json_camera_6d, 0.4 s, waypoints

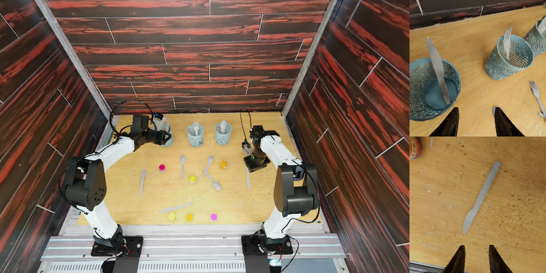R 232 158 877, 1 63 78, 93 -30 23, 28. L -198 -7 944, 49 -7 87, 85 24 -46, 41. Camera 881, -1 -62 -78
{"right": {"position": [0.232, 0.158, 0.877], "rotation": [-0.378, -0.720, 0.582, 0.926, -0.299, 0.231], "gripper": 0.028}, "left": {"position": [-0.198, -0.007, 0.944], "rotation": [0.179, -0.968, -0.176, 0.854, 0.242, -0.461], "gripper": 0.041}}

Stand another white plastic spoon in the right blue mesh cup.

{"right": {"position": [0.230, 0.162, 0.896], "rotation": [-0.208, -0.757, 0.620, 0.978, -0.166, 0.125], "gripper": 0.028}, "left": {"position": [-0.173, 0.043, 0.963], "rotation": [0.118, -0.991, 0.065, 0.956, 0.096, -0.276], "gripper": 0.051}}
